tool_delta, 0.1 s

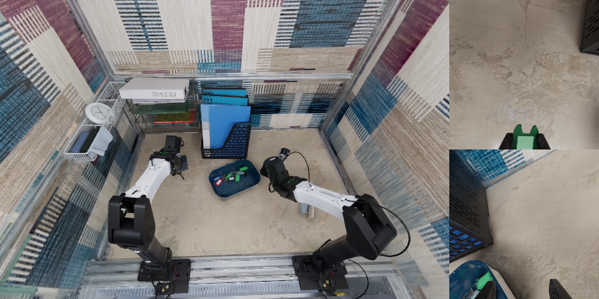R 212 752 501, 4 54 84, 91 34 -26, 48. L -224 754 500, -7 87 49, 98 -2 18, 21. Camera 892, -1 78 62, 100 1 0

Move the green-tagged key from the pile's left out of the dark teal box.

R455464498476476533489 L511436516501495510479
